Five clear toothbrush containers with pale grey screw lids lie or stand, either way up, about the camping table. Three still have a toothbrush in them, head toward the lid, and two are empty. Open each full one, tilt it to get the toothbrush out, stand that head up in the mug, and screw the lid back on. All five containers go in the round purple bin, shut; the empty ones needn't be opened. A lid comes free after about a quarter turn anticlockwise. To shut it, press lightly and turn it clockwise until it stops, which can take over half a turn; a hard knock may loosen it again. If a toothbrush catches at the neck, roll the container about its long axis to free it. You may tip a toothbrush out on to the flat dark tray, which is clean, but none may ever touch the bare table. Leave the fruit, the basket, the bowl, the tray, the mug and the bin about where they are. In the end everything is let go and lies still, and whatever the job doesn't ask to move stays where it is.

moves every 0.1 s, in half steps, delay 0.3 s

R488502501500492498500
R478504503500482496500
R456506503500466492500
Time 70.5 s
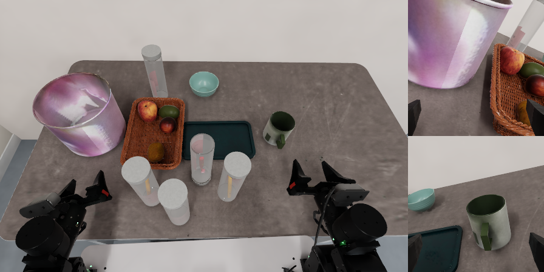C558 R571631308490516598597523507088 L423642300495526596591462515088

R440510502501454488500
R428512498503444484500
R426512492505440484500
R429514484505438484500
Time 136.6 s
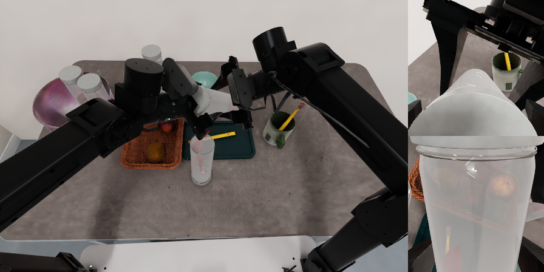C558 R506608336430569518478455586061 L505600334576533556555514418087

L479470485529504450500
L473470482527504451500
L471474480525504455500
L469480476522504459500
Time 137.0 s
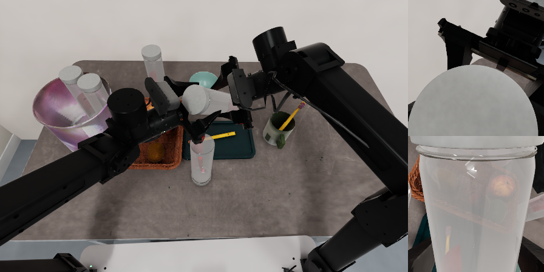C558 R506608336430569518478455586061 L502598333581499558558511419087

L475484481518504469500
L479486483513502477500
L489490489507502488500
L494496496
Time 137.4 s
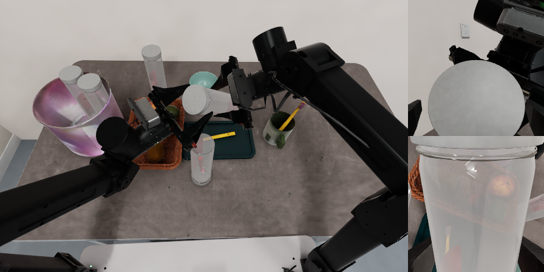C558 R506608336430569518478455586061 L498595330579472555559508420087

hold
L498504500
L498504502
L498504502
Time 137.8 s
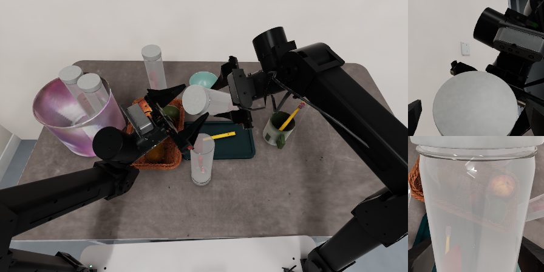C558 R506608336430569518478455586061 L496593328577465553559508419087

hold
hold
hold
L510498505498498502500
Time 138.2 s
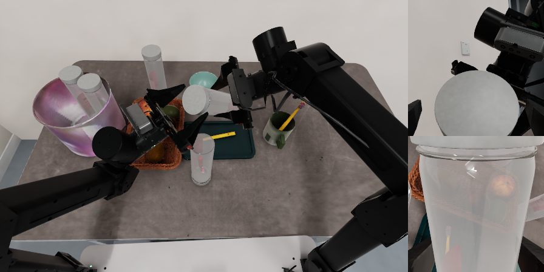C558 R506608336430569518478455587061 L496594328577466553559507419087

L518496507500496504500
L519494509
L514492509502494502500
L508496506502496502460
L504496504502498502460
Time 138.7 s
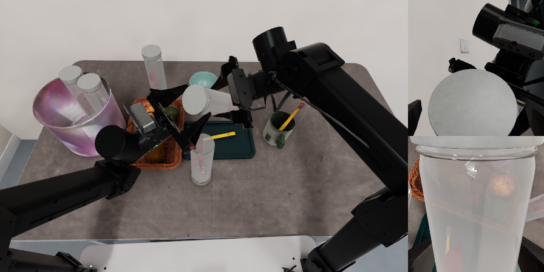C558 R506608336430569518478455587061 L498594329578467554559507419087

L500496502502498500460
L502496500502500500460
L502496500502500500460
L502496500502500500460
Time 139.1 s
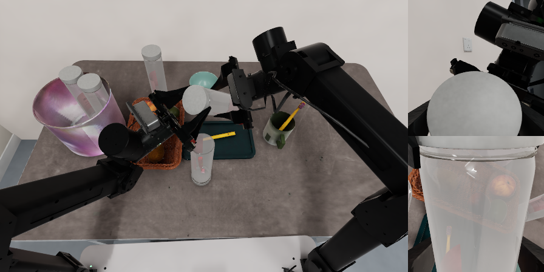C558 R507608336430569517477455587061 L499594330577468555560508421065

L502496500
L502496500
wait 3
R498502500498502500528
R500502500498502500528
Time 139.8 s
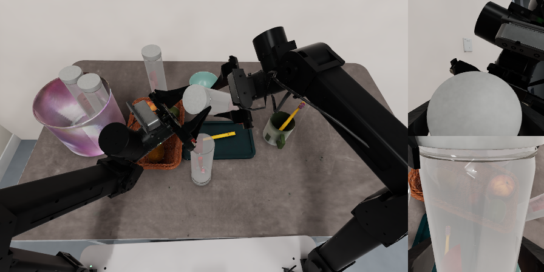C558 R507608336430569518478455586061 L499593330577468555560508421065

R500502500500500500524
R502502502500500500506
L482506495496496504490
L466512492491494510490
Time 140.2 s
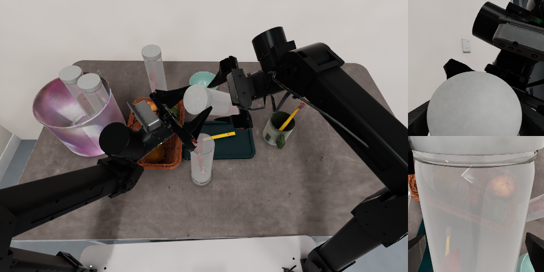C558 R506608336430569517478455587087 L500593330577468555560508420065

L432500494487488515490
L408490501483484519490
R500518506498502494500 L392468524481478519490
R499536512497502486500 L393458546477474519490
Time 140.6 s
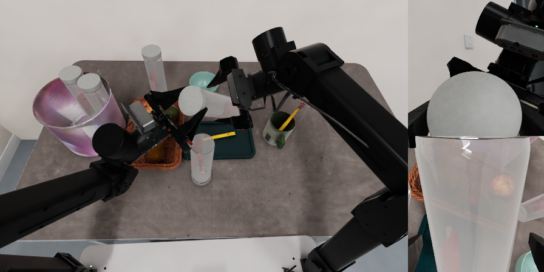C558 R506608336430569518478455587087 L493593329577473558562508422065

R499570524494506474500 L393446554477470515490
R500594530492508463500 L393442548477470511490
R504616534489510455500 L386444527478468507490
R506624536489510451500 L381446513478468503490
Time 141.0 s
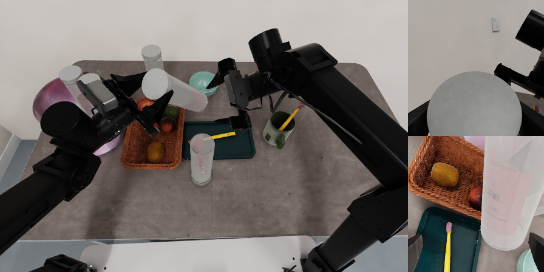C558 R506613339435574517476458588087 L472582336567487573574508434065

R508628535489512451460 L374450495482468501490
R510628533489512451460 L373456485482466499490
R512620529491512455460 L371466472484466499490
R515612523492512457478 L370472466486466497490
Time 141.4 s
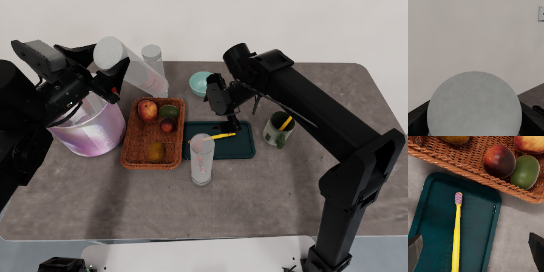C558 R506636346459590515471472592075 L449570340549498587587504451065

R513584515494510468490 L368482466488466497490
R512562509495506476500 L368488466490464497490
R508530502497504486500 L374496469494466498490
R506512498498502492500 L379502471498468500490
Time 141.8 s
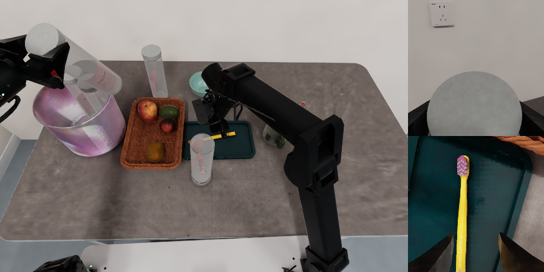C558 R507657351484598512471484594035 L423564334527505596596500473065

R504502494 L409502479500478500490
R502502496 L435500484502484502490
R502502496 L471496490502494502490
R502502496 L492494496
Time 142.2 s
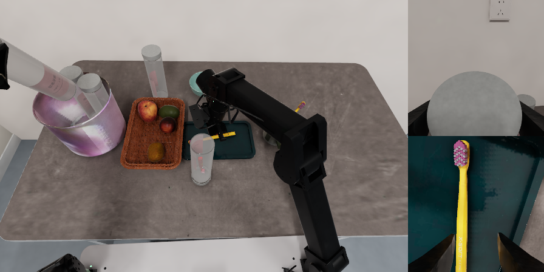C558 R508660352489599512471486595035 L399564329505508600600498495065

R502504494 L504494498
R502504496 L502494498
L502494498
L504494498
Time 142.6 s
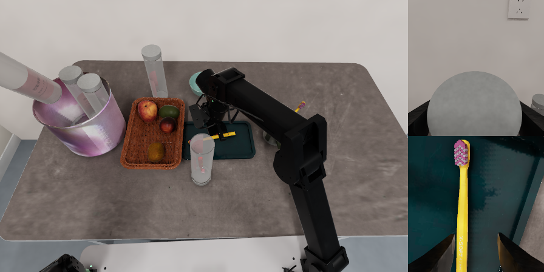C558 R508660352490599511472486595035 L395564328502509600600498498065

L502494498
L500496498
hold
hold
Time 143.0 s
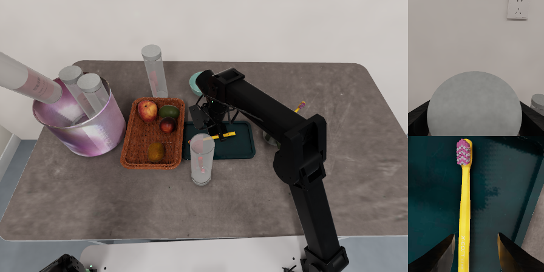C558 R508660352490599511472486595035 L396564328502508600600498498065

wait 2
R500520500 L497518510496500500490
R500538500500502500500 L493534520494500500490
R498546502 L486566537486500499490
R496544506 L479588549482498499490
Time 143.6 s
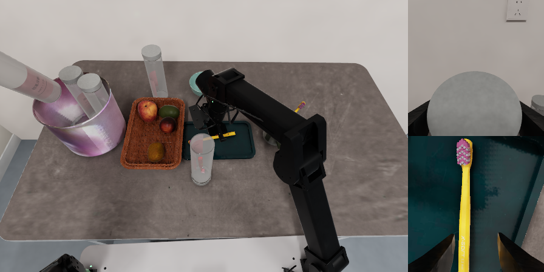C558 R508661351490599511472487595035 L396564328503508600600499498065

R496536506 L479598555478498501490
R496530506 L479598555478498503490
R496522506 L479594555480498503490
R496516504 L479596555480498503490
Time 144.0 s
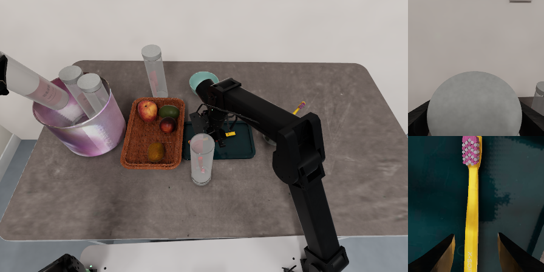C558 R508670351491599510472488595035 L393578337503518598600498497065

R496508504502502502466 L479596555480498503490
R496506504502502502466 L479598553480498503490
R496504506502500502479 L479594553480498501490
R498502504502498500490 L481590551480498501490
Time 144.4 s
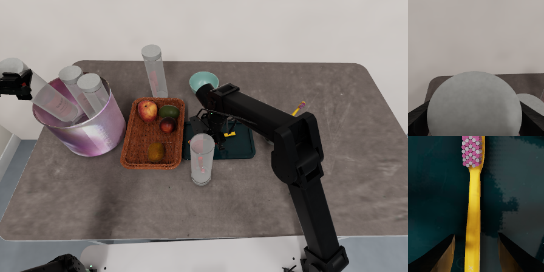C558 R508673351491599510473488595022 L389596347503531595600499498065

R498502504502500500491 L483574545484500503490
R498502504502500500491 L486560537488500503490
R498502504 L488544529490500501490
L492536526492500502490
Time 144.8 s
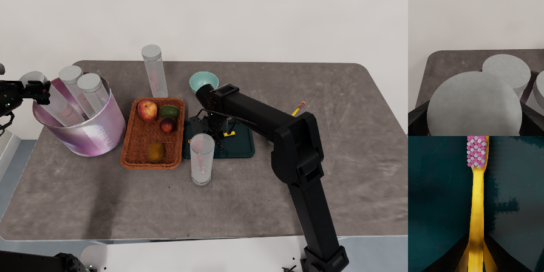C558 R508673351490599511473487595011 L386614356502544590600498498065

L495528518494500502490
L497526514
L497514510496500502514
L500506506498500502510
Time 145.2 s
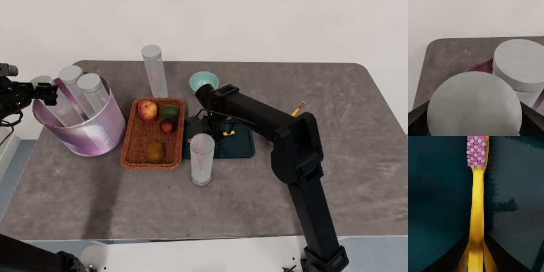C558 R508673352490599512473486595011 L384621360502549587600499498065

L500502502498500500508
L500508500
R500482498 L501494486
R500462498 L500480472
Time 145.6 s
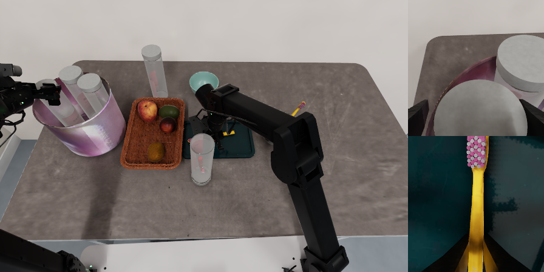C558 R508673352490599512473486595011 L384622361502549587600500498075

R508438502502506502491 L499454448
R514422507506514504491 L500440434
R529434524518534509491 L517450445
R540454538525550514491 L534470464496504498500
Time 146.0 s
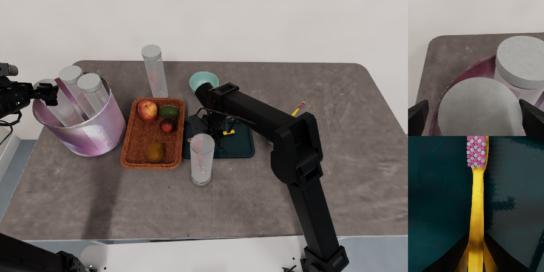C558 R508670352490599511473486595011 L383617357501549587600500499075

R551470551531566520491 L564502506492506496500
R555470557533574526491 L582522535490508495500
R551458549534578532491 L599522560490506497500
R548450539534578536491 L600512572494504500500
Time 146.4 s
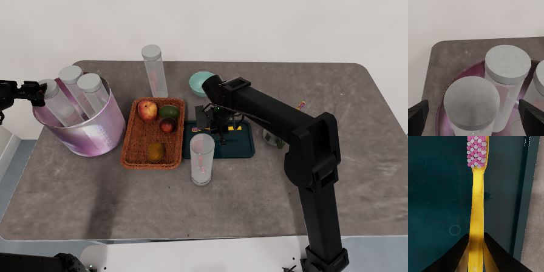C558 R514664356490596525500475597011 L388608351502549587600501497075

R540444530536574540491 L606504576498502500513
R538440530540572542491 L606504576498502498513
R543430547546564541491 L606506574498500498508
R550420563550556537491 L606508572500500498500
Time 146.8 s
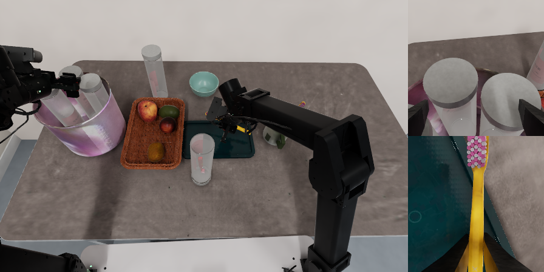C558 R524660361490588547548463580011 L409611363508552585599501490079

R561402584550544531491 L608514570500500500500
R569390590549534525491 L610516571500500500500
R573378580543528519491 L604518564502500498500
R574370564539524516491 L599522558
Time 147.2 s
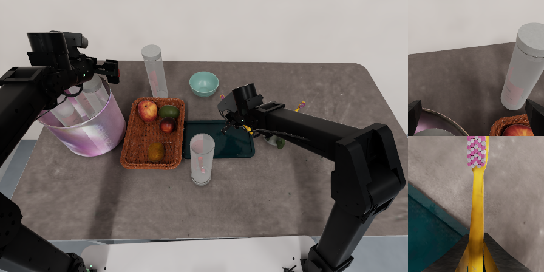C558 R532651369494571570578460548011 L431612377511552585599501487087

R573378524535526516491 L574518544
R575388490533528516491 L554516531500498500500
R579418453533538524491 L521512515
R586440431534548534491 L506510506
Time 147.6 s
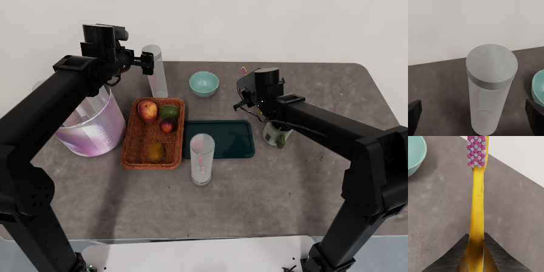C558 R546633380500553584588460525011 L451614388513551585599501484087

R596464428537554546491 L498508504
R604474436543556553491 L498510502
R603464448549552553491 L498512500
R595450453551546551491 L498514500
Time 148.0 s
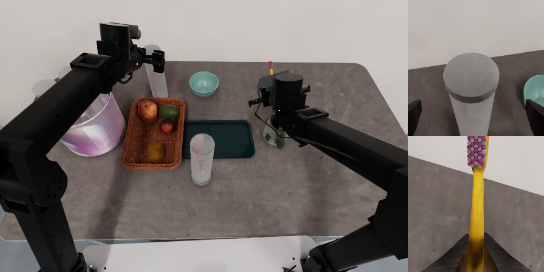C558 R560626369515541590596473496011 L454614390513550586599501485087

R574444468546534539491 L498512500
R557452479538526528491 L500508500
R531466490523514515491 L500504500
R514470495514506507491
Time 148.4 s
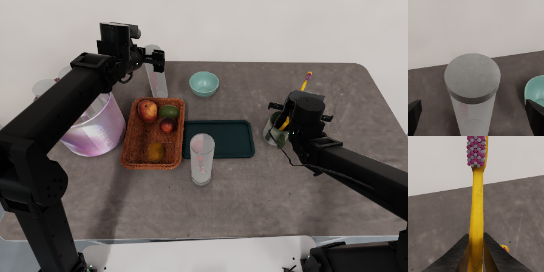C558 R577624360532525592594506466011 L454615390512550585599501485087

R506474498508502502491
R506478498508502502491
R506478498508502502491
R504478498506502502491
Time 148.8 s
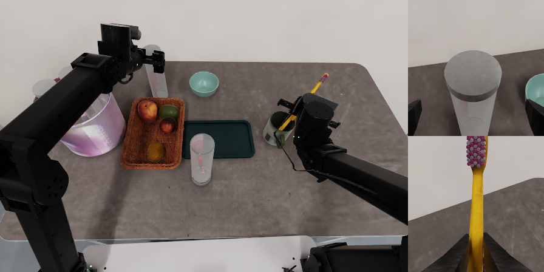C558 R580622359535520591591513462011 L454616390512551585599501486087

R504484498
R502492498
hold
hold
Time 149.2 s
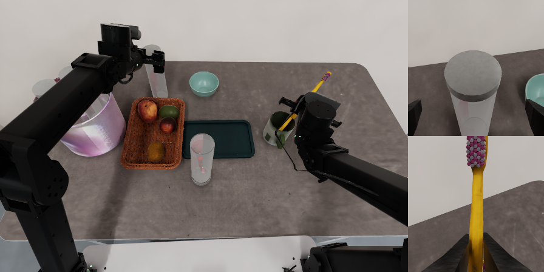C558 R580620359535518592591516462011 L454616390512551585599501486087

hold
R496518498 L503508514
R490534495 L504514530
R482562491 L507526547
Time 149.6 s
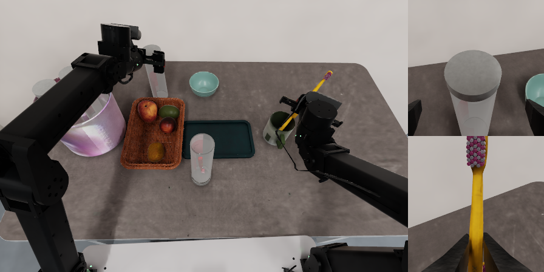C558 R581620359536518592591516462011 L454616390512551585599501486087

R479576487 L507530556
R479576487 L505528550
R479566489 L504524542
R482548493508500500491 L502516534
